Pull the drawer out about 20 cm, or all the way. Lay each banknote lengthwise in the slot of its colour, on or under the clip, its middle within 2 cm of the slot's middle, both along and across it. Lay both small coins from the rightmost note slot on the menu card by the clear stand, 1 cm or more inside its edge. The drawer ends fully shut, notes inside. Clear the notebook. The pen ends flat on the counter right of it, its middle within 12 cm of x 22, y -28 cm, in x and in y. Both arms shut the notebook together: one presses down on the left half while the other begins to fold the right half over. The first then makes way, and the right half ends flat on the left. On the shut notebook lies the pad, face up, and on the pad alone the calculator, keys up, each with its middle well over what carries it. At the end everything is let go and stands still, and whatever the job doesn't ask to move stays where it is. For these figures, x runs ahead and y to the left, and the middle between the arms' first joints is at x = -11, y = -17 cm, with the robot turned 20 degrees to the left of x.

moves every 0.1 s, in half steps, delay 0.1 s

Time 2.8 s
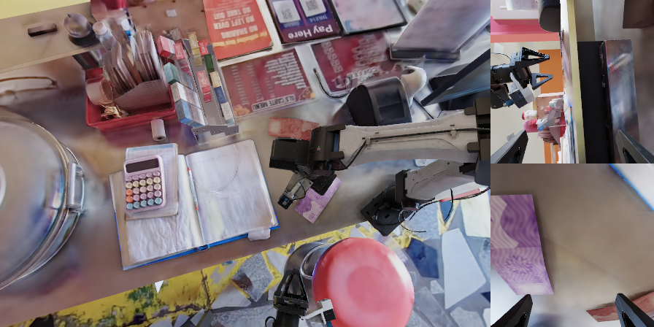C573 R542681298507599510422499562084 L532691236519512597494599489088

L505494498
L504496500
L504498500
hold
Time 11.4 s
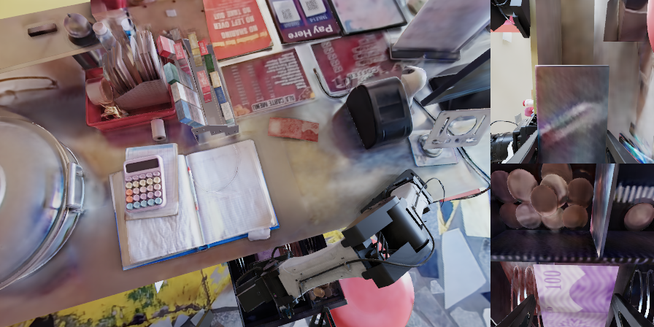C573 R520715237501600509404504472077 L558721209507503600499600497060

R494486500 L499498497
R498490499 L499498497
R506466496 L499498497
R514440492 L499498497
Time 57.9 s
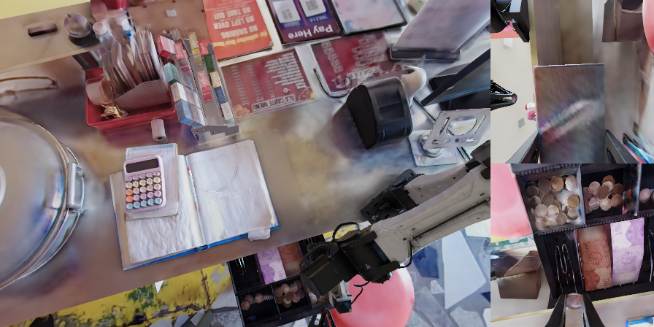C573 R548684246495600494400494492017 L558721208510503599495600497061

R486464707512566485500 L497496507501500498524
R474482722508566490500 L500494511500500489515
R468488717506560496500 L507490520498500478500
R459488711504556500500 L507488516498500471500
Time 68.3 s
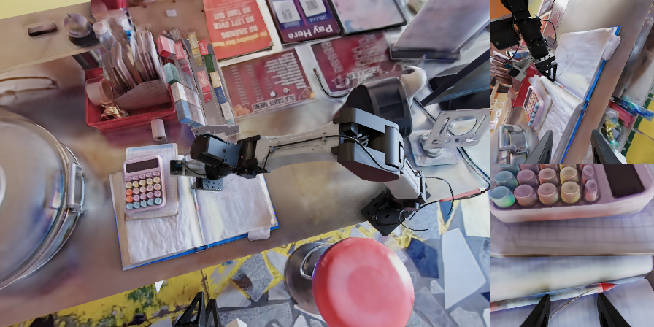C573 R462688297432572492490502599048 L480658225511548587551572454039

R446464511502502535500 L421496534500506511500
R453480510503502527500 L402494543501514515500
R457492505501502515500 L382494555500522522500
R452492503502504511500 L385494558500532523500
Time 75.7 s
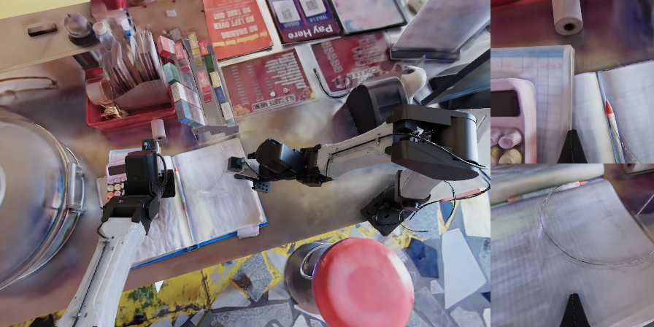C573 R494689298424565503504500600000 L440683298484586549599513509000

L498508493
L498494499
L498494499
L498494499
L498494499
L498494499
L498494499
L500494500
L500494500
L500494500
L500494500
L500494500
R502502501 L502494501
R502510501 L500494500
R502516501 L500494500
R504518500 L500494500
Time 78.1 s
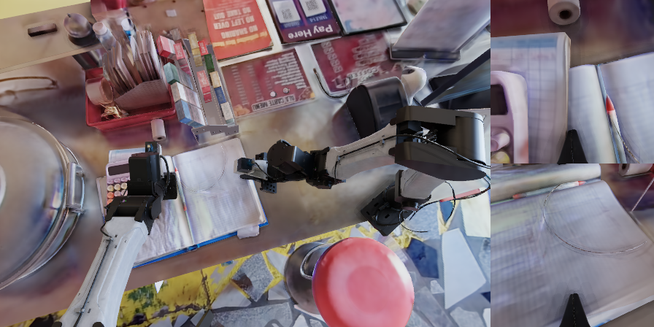C573 R498689298421561503504499600000 L441685297484587547599513508000

R536520495499500487500 L489498500
R527520496499500487500 L489498500
R526520495499500487500 L491498501
R526520495498500489500 L491498501
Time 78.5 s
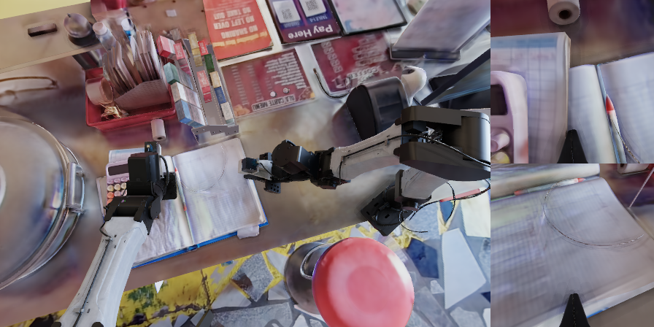C573 R500689298421561504504499600000 L441685297485587547599513508000

R526520495499500487500 L492498499
R523520496498500489500 L492498499
R519520496498500489500 L492498499
R516520498497500490500 L494498500
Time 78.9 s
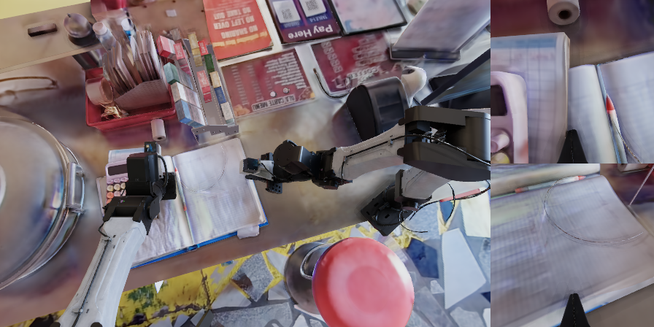C573 R502689298421562503504499600000 L440685297486587547599512508000

R513516499499500491500 L496498500
R511516498499500491500
R511516498498500493500
R511516498498500493500
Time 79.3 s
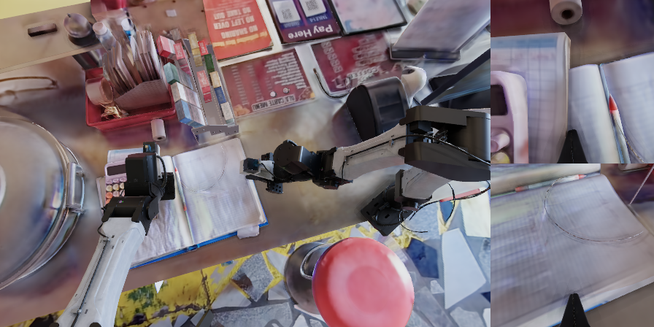C573 R502689298422562503504499600000 L440685297485587547599512508000

R509514499498500493500
R509514499498500493500
R509514499498500493500
R509514499498500493500
R509514499498500493500
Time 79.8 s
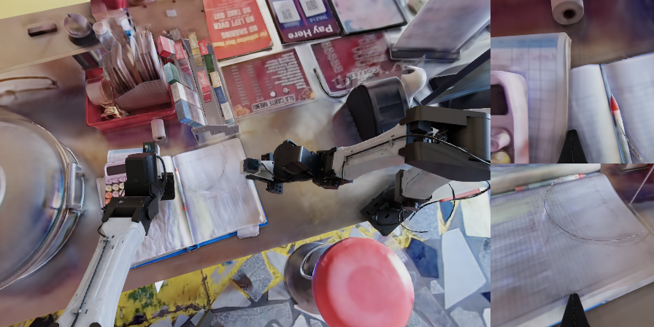C573 R502689298422562503504499600000 L439685297485587547599513508000

R509514499
R509512499
R509512499
R509514499
R509514499
R509514499
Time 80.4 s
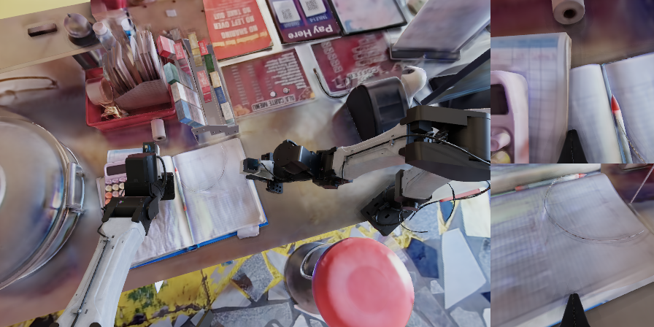C573 R502689298422563503504500600000 L439685297484587547599513508000

R507512498
R509512499 L498500499
R509512499 L496500499
R507512498 L487500495
R507512498 L478500491
R507512498 L468502488
R509512499 L464502488
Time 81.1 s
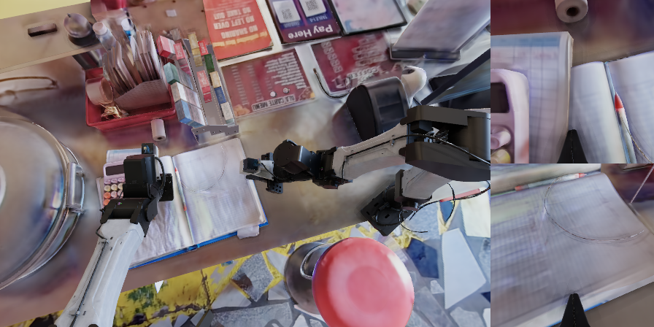C573 R502689298422563503504500600000 L438685296484587547599514508000

R509512499 L473498492
R507512498 L486496497
R507506498 L502474501
R507500498 L513452501501504496500
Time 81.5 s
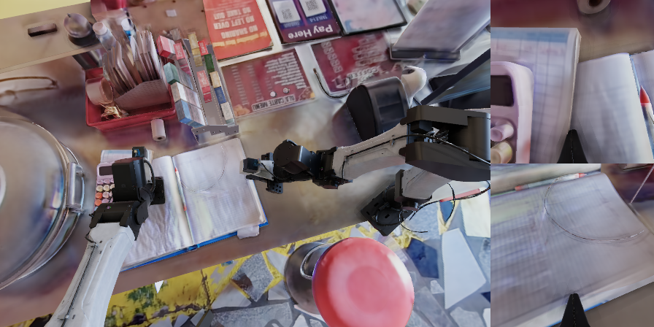C573 R502689298422563503504500600000 L433686294483587546598514510000

R503476497 L514422492503508499500
R499452497 L513394490508510501500
R468442505499502497500 L483394461517528517500
R417418515503504508500 L452408430522546532500
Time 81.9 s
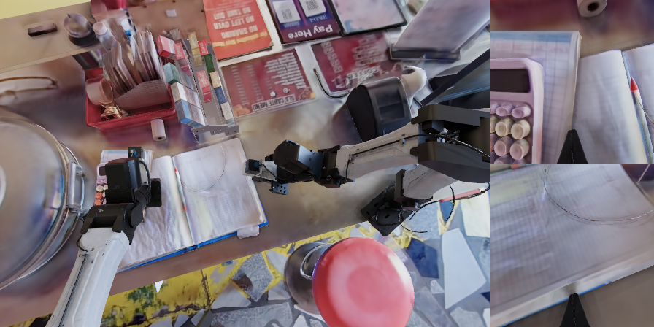C573 R508692297431573501504502600000 L433677291483587547598516507000

R361396528505508519500 L424436398524562548500
R334400535507510522500 L409446403528570554500
R330414535505512521500 L413450421535580559500
R327420532505512521500 L423448438540588563500
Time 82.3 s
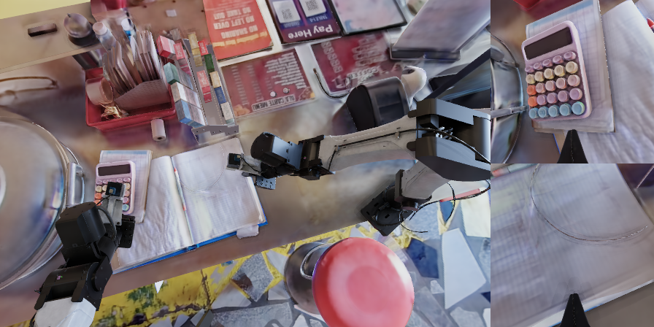C573 R497688300439579503507502600000 L418669269477580556593536487000

R331422527505510521500 L431464450541594565517
R330420524506510524500 L437480456542598568517
R335428516505508526500 L446496468542600570530
R340436509506506528500 L456506474542600570518
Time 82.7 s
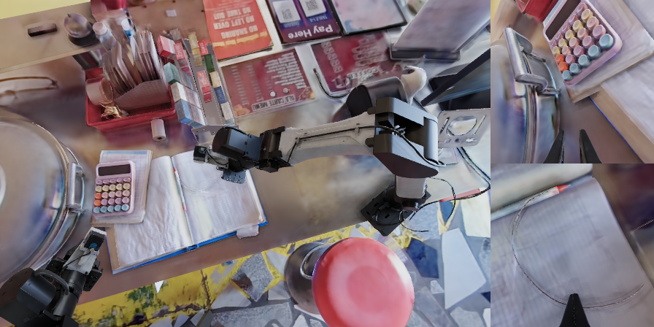C573 R479687305445583505511501599000 L402670252479566572571561464020

R354444501505506532500 L476498491539590560515
R361446498506504534500 L492500499534580550506
R380438499505504536500 L513492511527562534500
R389430500505504538500 L523490518522546521500
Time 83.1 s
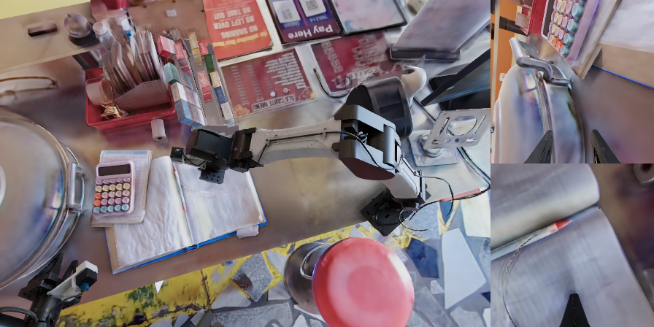C573 R466690305448585506512500599000 L391673245489553584539580455039

R408428501505504538500 L530492518515534510500
R416428500505502538500 L527498515510524502500
R421430499506502539500 L524506511506518496500
R421430499506502539500 L522508511505514493500
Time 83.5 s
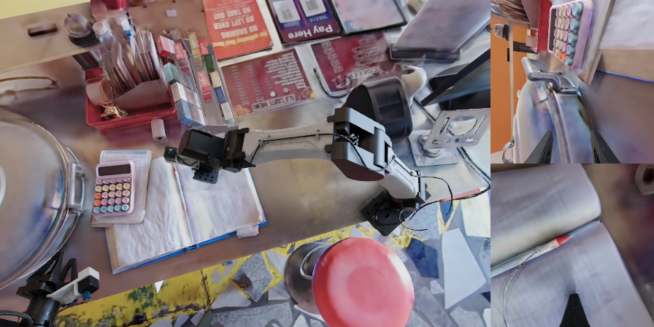C573 R464690305449586506513500599000 L393670246494547588526586455039

R421430499506502539500 L520508510505514493500
R421428499504502540500 L516506508504510495500
R425430501505500538500 L512500507503508497500
R432436504505500536500 L507496505
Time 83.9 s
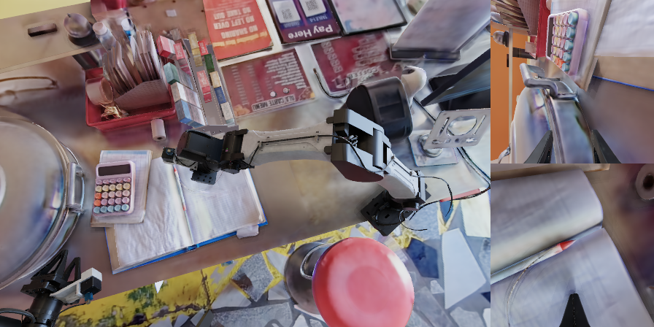C573 R462689304447585507513500599000 L394672247499546589526586455039

R441446507504500534500
R452458507504500527500
R463466507502500522500
R470472506502500518500
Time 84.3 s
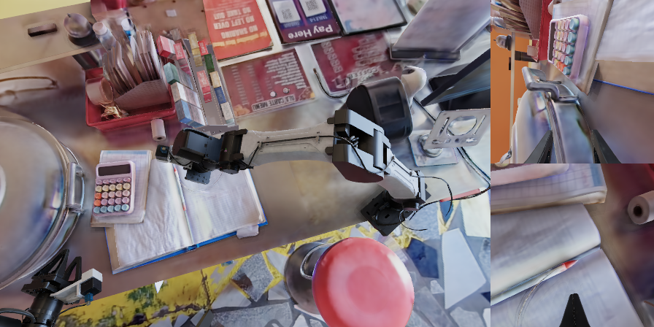C573 R457685304440580508513500599000 L395671247501545589525586456039

R477478504501500513500
R484484502501500509500
R490488503502500507500
R496494500
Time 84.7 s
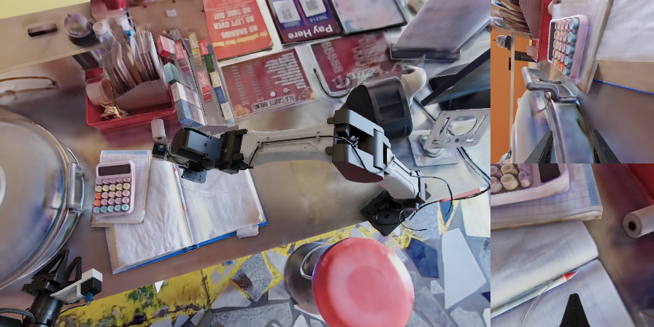C573 R454682305436576509513500599000 L395671247501545589526586456039

hold
hold
R506504500
R506504500
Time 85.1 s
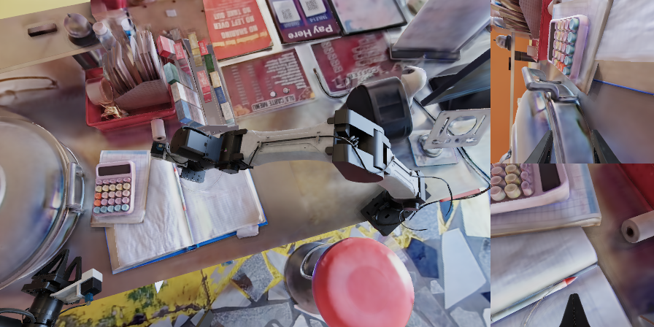C573 R453681305434575509513500599000 L395671247501545589525586456039

R506504500
R506504500
R506504500
R504502500
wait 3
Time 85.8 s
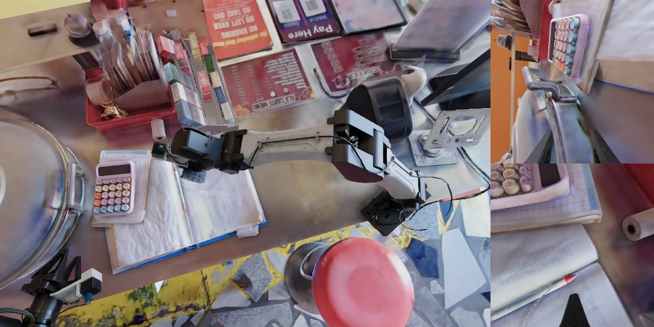C573 R454682305435575509513500599000 L395671247501545589525586456039

R499500504
R496502505
R481512523
R466522538
R458538535
R470558533
R490560509498500493500
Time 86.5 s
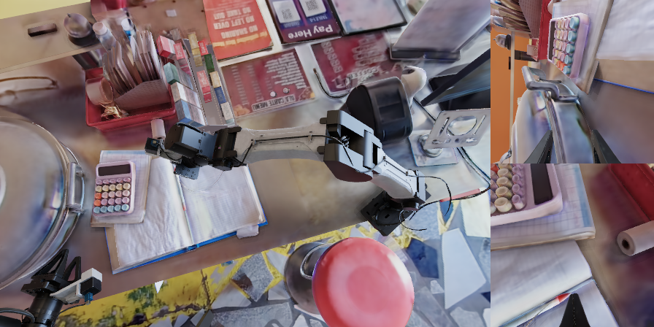C573 R448683308433573510514499599000 L395671247501546589526586456039

R498544489498498493500
R506522464
R510514446
R520512422
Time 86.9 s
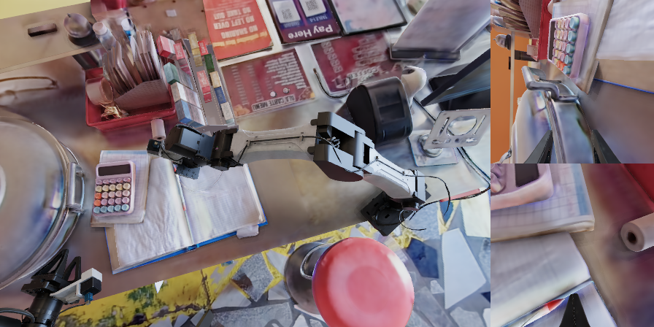C573 R448688309435575511515499599000 L395671247501546589526586456039

R527506408
R534504402
R532504405
R532502412
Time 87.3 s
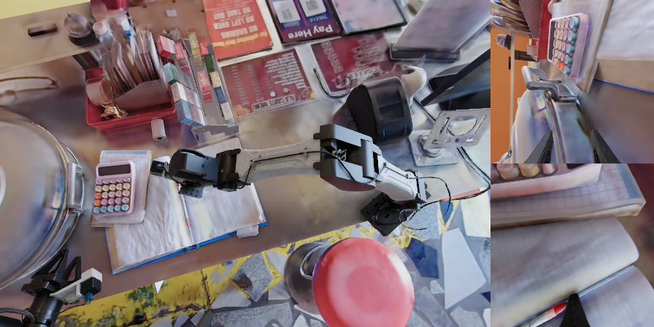C573 R451689295434575510513498599000 L395671247501546589526586456039

R531502413
R532502412
R532502412
R527502429
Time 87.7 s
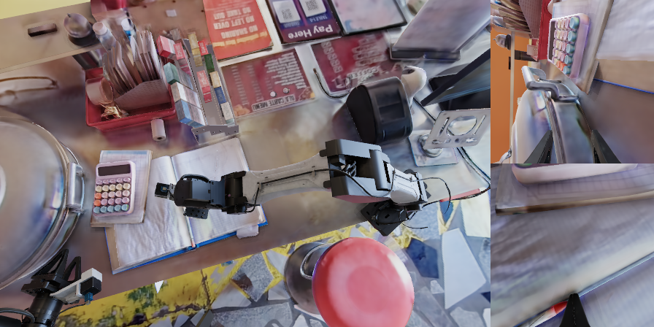C573 R456689281434575511514498599000 L395671247501546589526586456039

R521502446
R516494470
R514486486
R522466487489506496514
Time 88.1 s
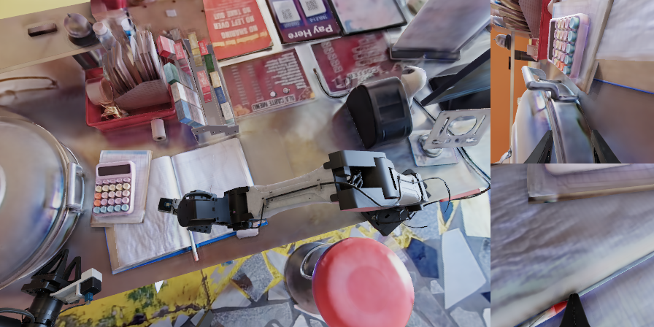C573 R458689274434575511514498599000 L395671247501546589526586456039

R532444484484514492506
R534446462465536484505
R530452439450558481500
R526466422438574476508
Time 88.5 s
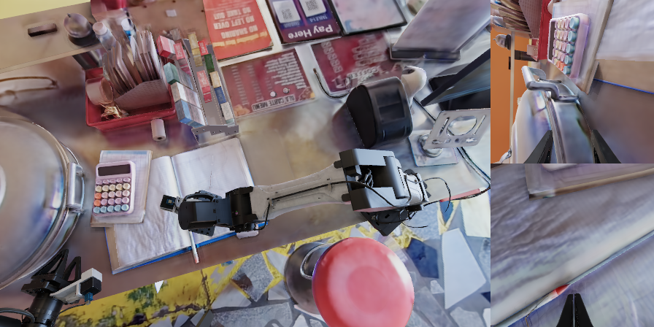C573 R461685271439579510524506597004 L395671247501546589526586456039

R534488419431584467507
R547522424429590457509
R558552428426592448505
R563558437431586445508
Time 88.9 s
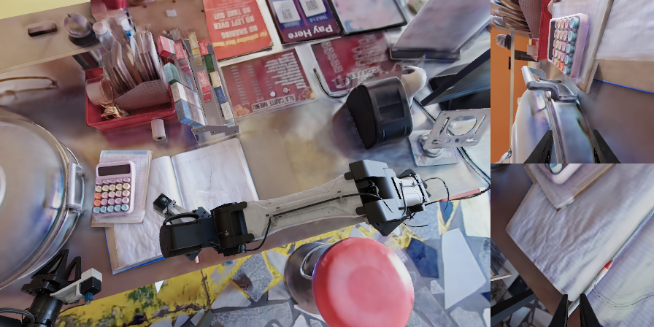C573 R461675257446584503557533575014 L395671247501546589526586456039

R561548438438580450506
R549534450451562460500
R540526462465548469500
R532524478479530477500
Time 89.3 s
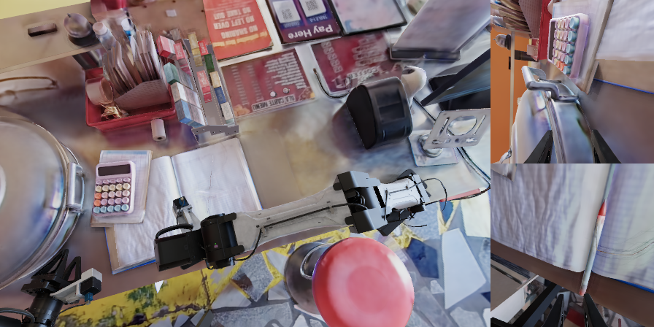C573 R466678249461592494584538539021 L395671247501546589526586456039

R524524488488516482500
R517524494494508487500
R513522494495504490500
R512522496497502490500
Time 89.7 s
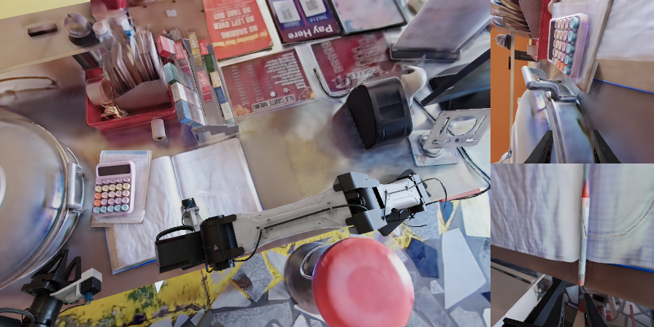C573 R468678247465593491589536528021 L395671247501546589526586456039

R512522496499500491500
R510520497501500492500
R507516498501500492500
R503508499
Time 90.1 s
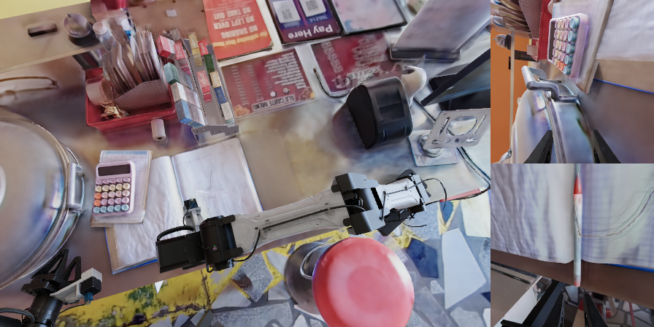C573 R469681247468594490590534527021 L395671247501546589526586456039

hold
R501494498
R498492499
R498492499
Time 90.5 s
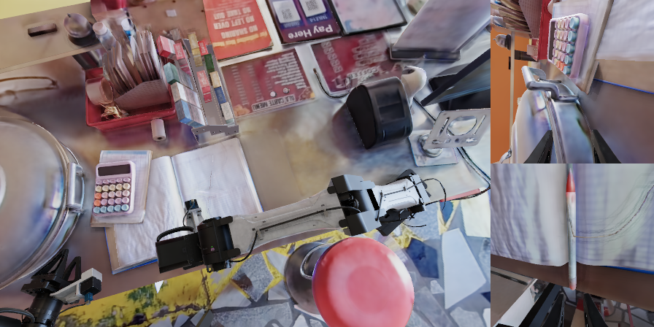C573 R469682247470595490591531527021 L395671247501546589526586456039

R498492499
R497494501
R497494501
R498494499
R498494499
R497494501
R498498499 L502504507504504501500
R497500497503500503500 L502508511507506505500
R494516487512504502500 L506520530518516515515
R492532477523506502500 L511524545529526524515
R488546482521506502500 L519530561539534532522
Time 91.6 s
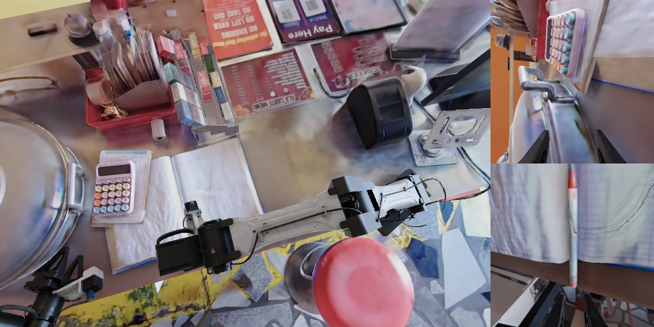C573 R469681245469595492590532528021 L394675249502544590523587457050

R491566495519506496500 L525524570545540539514
R498570516514508492500 L522504571542534536508
R491558524510508495500 L514484570537524532500
R491538524507506498500 L513480561524514520500
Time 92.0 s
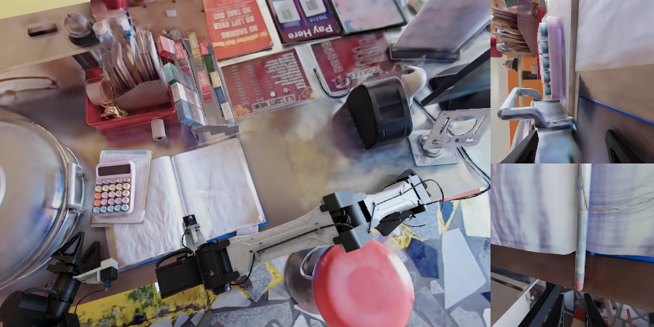C573 R468688240469595497590530530021 L396684258512531594507594468068

R489524522506506500500 L516486553515508512500
R489518522506504500484 L513488550509504505500
R490518520506504500484 L509492549505500504500
R492522521506504500493 L507500548
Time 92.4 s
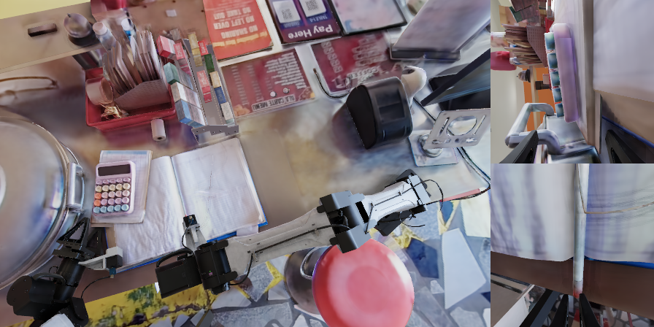C573 R467688240469595498590531530007 L399682268516525596498597475068

R496526522507504498500 L505504547
R501516520505504498500 L504504540
R508502514 L502502533
R515474506 L502500518
